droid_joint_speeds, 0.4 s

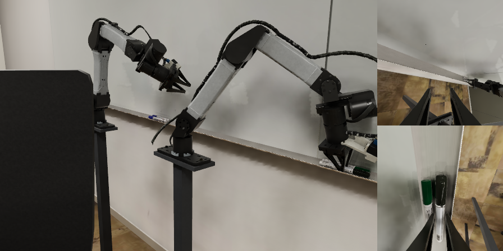R joints -60 126 92 -42 -15 32, 270 -697 17, 34 -8 -94, -94 0 -35, 22. L joints -83 99 76 -24 -46 -91, 174 -113 199, 77 -38 -50, 10 -71 69, 36. Camera -624 -1083 330, 63 75 -22, 77 -64 0

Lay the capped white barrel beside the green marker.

[0.00, -0.23, -0.18, 0.00, 0.00, 0.00, 0.78, 0.00, 0.00, 0.00, 0.00, 0.00, 0.00, 0.62]
